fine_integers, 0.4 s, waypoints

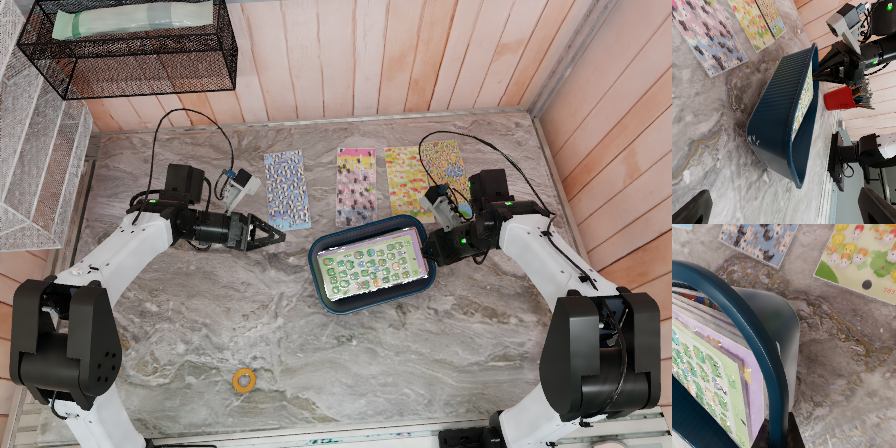R 359 -228 78, 17 48 -86, 35 -84 -40, 7. L 391 73 135, -4 -92 -38, -44 -33 84, 90. Camera 55 -32 861, 43 -2 -90, -7 -100 -1
35858,-22775,7828,-26134,-4230,-3557,703,39056,7284,13455,19153,-4707,2562,9003

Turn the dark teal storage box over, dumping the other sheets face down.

40877,-25930,8871,-25238,-6302,-6964,0,40732,-178,12353,17683,-5357,3011,9077
